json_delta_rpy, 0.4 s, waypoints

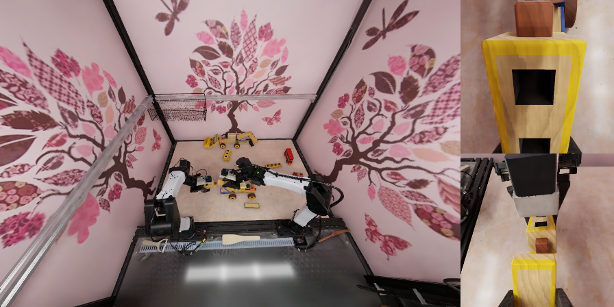R 217 98 171, 1 82 -57, 100 -2 0, 31. L 231 221 108, 8 -57 -82, -99 0 -10, 31. Camera -140 80 871, 64 -3 -77, -4 -100 0

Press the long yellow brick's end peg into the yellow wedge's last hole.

{"right": {"position": {"x": 0.0, "y": 0.0, "z": 0.1}, "grip": 0.00}, "left": {"position": {"x": -17.1, "y": -1.9, "z": -5.2}, "rotation": {"roll": -0.6, "pitch": 5.3, "yaw": 0.5}, "grip": 0.00}}
